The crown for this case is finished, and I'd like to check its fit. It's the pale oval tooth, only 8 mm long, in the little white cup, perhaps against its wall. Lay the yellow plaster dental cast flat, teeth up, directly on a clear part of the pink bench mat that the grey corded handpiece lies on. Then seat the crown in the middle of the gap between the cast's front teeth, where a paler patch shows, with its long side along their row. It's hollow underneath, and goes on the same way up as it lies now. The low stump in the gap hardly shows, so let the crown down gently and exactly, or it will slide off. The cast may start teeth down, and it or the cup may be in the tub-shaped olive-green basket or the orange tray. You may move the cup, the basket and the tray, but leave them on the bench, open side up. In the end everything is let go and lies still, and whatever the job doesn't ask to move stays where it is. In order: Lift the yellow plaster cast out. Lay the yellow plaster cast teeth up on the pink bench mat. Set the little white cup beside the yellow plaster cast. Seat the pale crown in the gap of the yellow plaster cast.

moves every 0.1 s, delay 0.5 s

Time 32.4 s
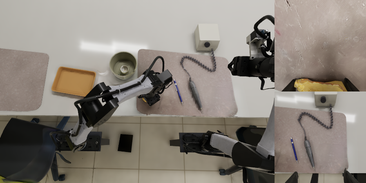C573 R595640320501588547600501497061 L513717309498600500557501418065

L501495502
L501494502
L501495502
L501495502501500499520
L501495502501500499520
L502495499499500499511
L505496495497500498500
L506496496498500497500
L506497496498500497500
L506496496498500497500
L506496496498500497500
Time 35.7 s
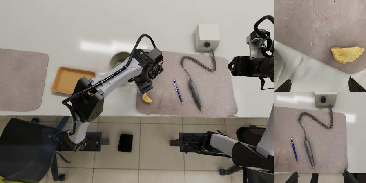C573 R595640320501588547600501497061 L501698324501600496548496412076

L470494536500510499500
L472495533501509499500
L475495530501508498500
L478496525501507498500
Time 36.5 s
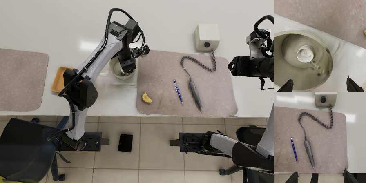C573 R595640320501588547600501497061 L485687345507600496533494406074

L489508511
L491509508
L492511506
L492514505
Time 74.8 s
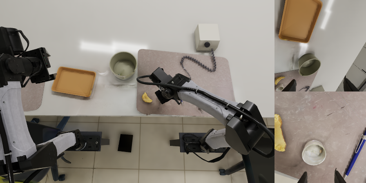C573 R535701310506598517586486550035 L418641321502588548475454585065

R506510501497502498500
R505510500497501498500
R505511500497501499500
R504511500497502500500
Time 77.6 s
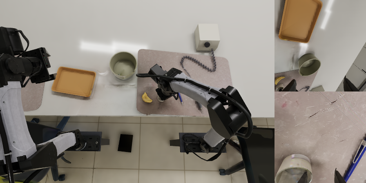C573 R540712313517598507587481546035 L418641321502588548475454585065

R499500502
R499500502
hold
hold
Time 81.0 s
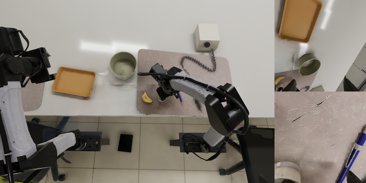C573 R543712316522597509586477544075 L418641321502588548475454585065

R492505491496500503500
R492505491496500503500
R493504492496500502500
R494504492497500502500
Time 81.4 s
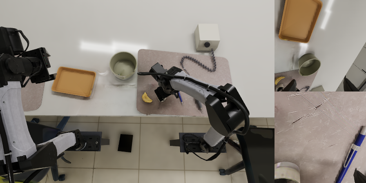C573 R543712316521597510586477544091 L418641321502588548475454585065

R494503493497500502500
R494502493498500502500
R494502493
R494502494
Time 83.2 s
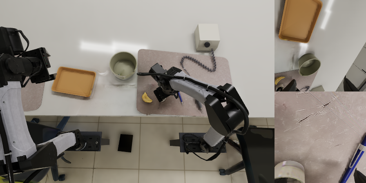C573 R541712315518598508587480545091 L418641321502588548475454585065

R490482481507507513468
R491483483507507512480
R493484486506507511495
R496486492505506507500
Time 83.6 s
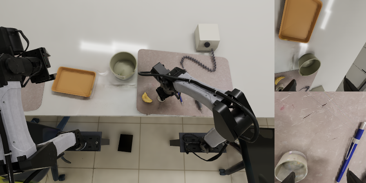C573 R541707312513598512588483544052 L418641321502588548475454585065

R497487495504505506500
R497489495504504506500
R497488494505504506500
R497487494505503506500
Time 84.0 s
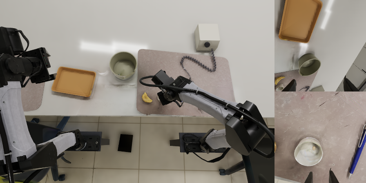C573 R537704305501599516592492538020 L418641321502588548475454585065

R497487495505503506500
R498487495505504506500
R499488497505503505500
R500489500504502503500
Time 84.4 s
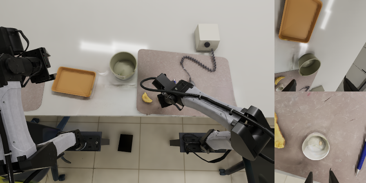C573 R536704303498599517593496535020 L418641321502588548475454585065

R500490502504502502500
R501491502504501502500
R501491503504501502500
R501491503504501502500
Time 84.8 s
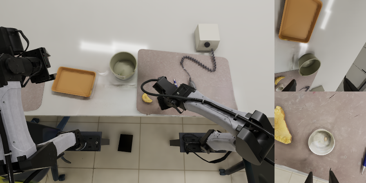C573 R535703300494598519594499533020 L418641321502588548475454585065

R501492503504501501500
R501495502
R502498502
R502499502
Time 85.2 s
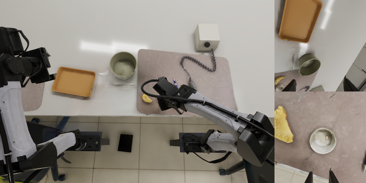C573 R534702300493598519595500533020 L418641321502588548475454585065

R502499501
hold
hold
hold
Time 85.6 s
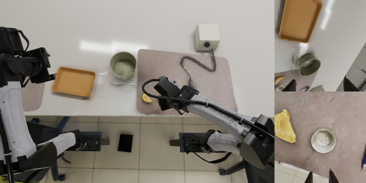C573 R534700301492597522595501532020 L418641321502588548475454585065

hold
hold
R502501506498497496509
R503500513497494493509
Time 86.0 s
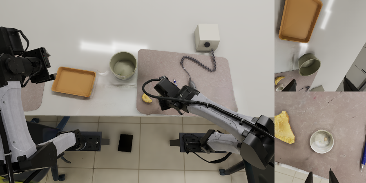C573 R535700301492597523595500532020 L418641321502588548475454585065

R504500524496490488508
R502497534497487486500
R501496529499489490500
R501500526499489492500
R502502524498490492500
R502503521498492493500
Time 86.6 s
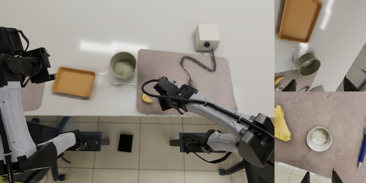C573 R536701302499598518593495535030 L418641321502588548475454585065

R500506516498495496500
R500507512498497499500
R499509510
R499509509498499500500
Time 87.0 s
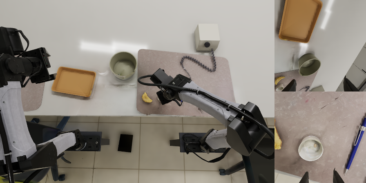C573 R537701309508599515589486544032 L418641321502588548475454585065

R498510508497500500500
R499512506496500500500
R498512506497500501500
R497510506497500502500
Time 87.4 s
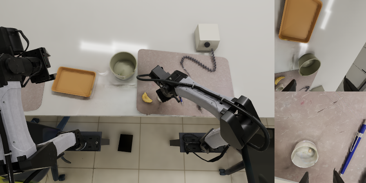C573 R538703311511598514586484548032 L418641321502588548475454585065

R498508504497500502500
R499507503497500501500
R499506502497500501500
R499506502497500501500
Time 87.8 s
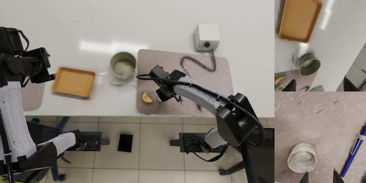C573 R538706312512598513586484548032 L418641321502588548475454585065

R499506502497500501500
R499505502
R498502502
R498500502
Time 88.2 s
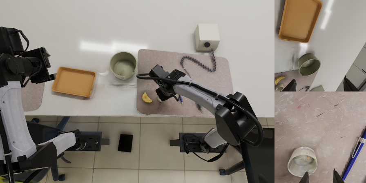C573 R538706312511599513587484547032 L418641321502588548475454585065

R499499502
R499499502
R499498502
R499498502
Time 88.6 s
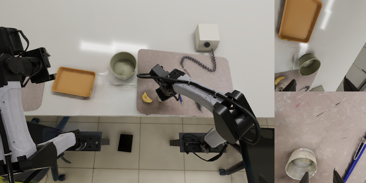C573 R538708312511599510587486548032 L418641321502588548475454585065

R499498502
R499498502
hold
hold
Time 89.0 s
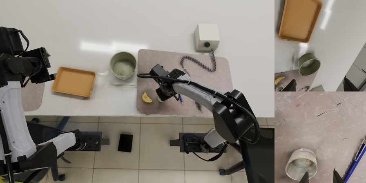C573 R538708312510599510587486548032 L418641321502588548475454585065

hold
R501503501
R503505502499501499500
R504508502498502498500
R505509502498502498500
R503506501
R501505501
R500507500499500499500
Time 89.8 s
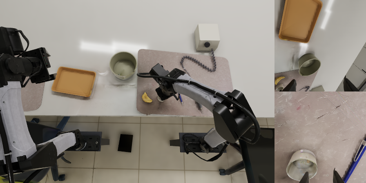C573 R538708313510599510587486547032 L418641321502588548475454585065

R501509499
R501510498498500498500
R501506499
R501504498
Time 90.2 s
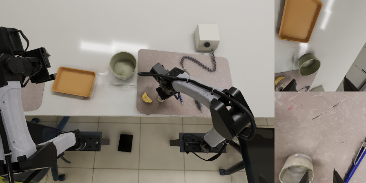C573 R539710314511599508588486546032 L418641321502588548475454585065

hold
hold
R501502499
R501503500
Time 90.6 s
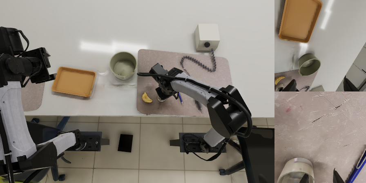C573 R539713314513599507587486547032 L418641321502588548475454585065

R501505500499500499500
R502506499
R502504499
R501502500
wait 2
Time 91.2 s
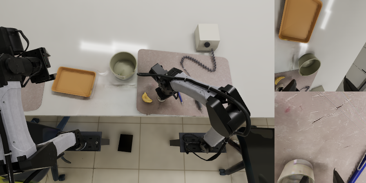C573 R539714314513599506587486547032 L418641321502588548475454585065

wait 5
R501500499500500499519
R501500499500500499519
R501500499500500500509
hold
hold
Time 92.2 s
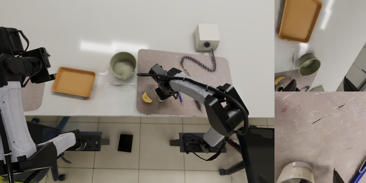C573 R539714314513599506587485547032 L418641321502588548475454585065

hold
hold
hold
hold
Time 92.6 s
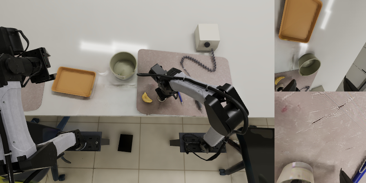C573 R539714314513599506587485547050 L418641321502588548475454585065

hold
R501500499500500500492
R501500499500500500492
R501500499500500499495
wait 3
R499494501502500501500
R498489503503500502500
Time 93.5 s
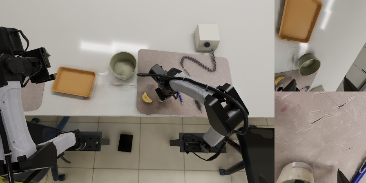C573 R539714314514599506587485547043 L418641321502588548475454585065

R499488502503500502500
R500488500
R500487500
R501487499502500502500
R500482499503500503500
R500477500504500504500
R498479492505503506482
R495483486506505508482
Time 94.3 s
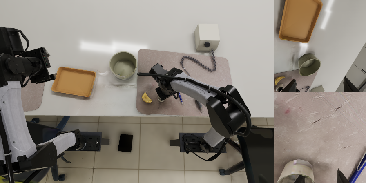C573 R539712314512599508587486546043 L418641321502588548475454585065

R494486479505507510487
R489487479505508511495
R489489480504508511500
R490491483503507510500
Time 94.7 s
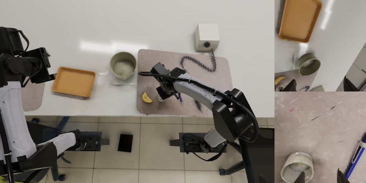C573 R540707313509599512588487545029 L418641321502588548475454585065

R492494488501506507500
R492494490501505506500
R491495490501504506500
R491494489501504507500
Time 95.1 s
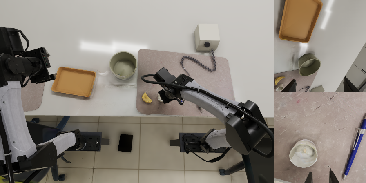C573 R539703308502598518591491540021 L418641321502588548475454585065

R491493489502504507500
R492494489501504507500
R492495490501503506500
R493496493500502505500
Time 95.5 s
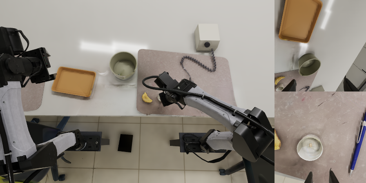C573 R538702305499598520593494535021 L418641321502588548475454585065

R494497495500501504500
R495498496500501503500
R495498496
R494498497
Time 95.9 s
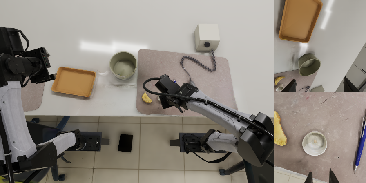C573 R537701303496597522595497532021 L418641321502588548475454585065

R494497497
R496498497
R497498498
R498499499
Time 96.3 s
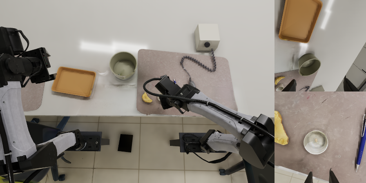C573 R537701302495597522595498531021 L418641321502588548475454585065

hold
hold
hold
hold
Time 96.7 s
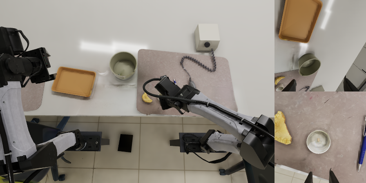C573 R536700302493597523595499531021 L418641321502588548475454585065

R497501508496497498488
R493501515492495496488
R489504522489493495495
R489504525490492496500
R492504519492493497500
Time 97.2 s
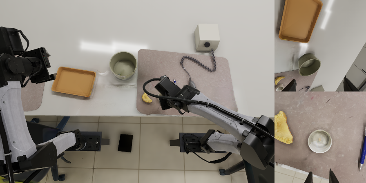C573 R535700301493597523595500531021 L418641321502588548475454585065

R494506513495495499500
R496508509496497500500
R499509508496498500500
R499508508497499500500
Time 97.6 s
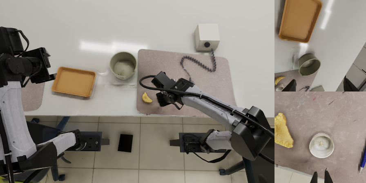C573 R533702306497599512594499534008 L418641321502588548475454585065

R498507509498500501500
R497507509
R499509508498500501500
R500509506
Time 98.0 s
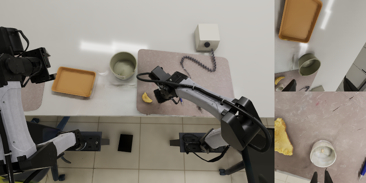C573 R532705307499600506593499538008 L418641321502588548475454585065

R501507505
R502505504
R502504504
R502504504
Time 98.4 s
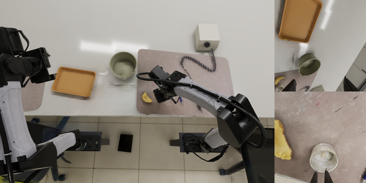C573 R531707308497600505593501537008 L418641321502588548475454585065

R502504505
R502503504
R500500504
R498499503
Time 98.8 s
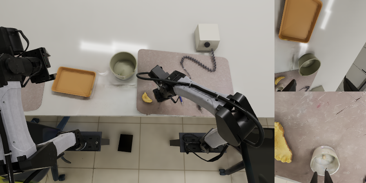C573 R531707308497600505593501537008 L418641321502588548475454585065

R498498503
R498498502
R499498502
hold
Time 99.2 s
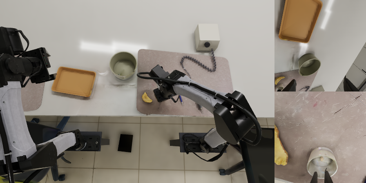C573 R532709309498600503593501537008 L418641321502588548475454585065

hold
hold
R500503500499500500500
R501505500499501499500
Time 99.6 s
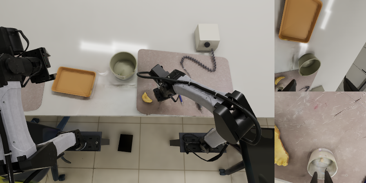C573 R532708309497600504593501538008 L418641321502588548475454585065

R501507500
R500508500498501499500
R501508500
R501509500
R500508500499500499500
R501508499
R502509498498500498500
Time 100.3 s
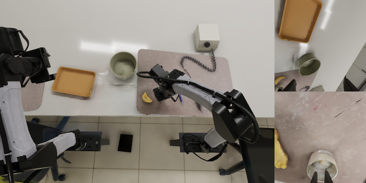C573 R532710309498600502593501537008 L418641321502588548475454585065

R501509499
R501507499
R501504499
R501502499
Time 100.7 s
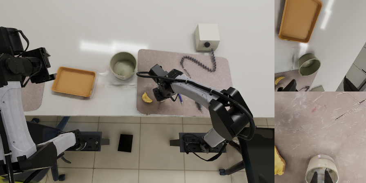C573 R532712310499600501593501537008 L418641321502588548475454585065

R501502498
R501502498
R501502499
R502502498
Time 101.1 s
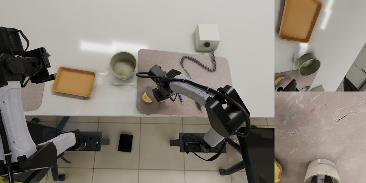C573 R532714310500600500593500537008 L418641321502588548475454585065

R502502498
R502502498
R502502498
R502502498
R502502498
R502502498
R502502498
R502501498
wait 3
R500501500499500499500
R500501500
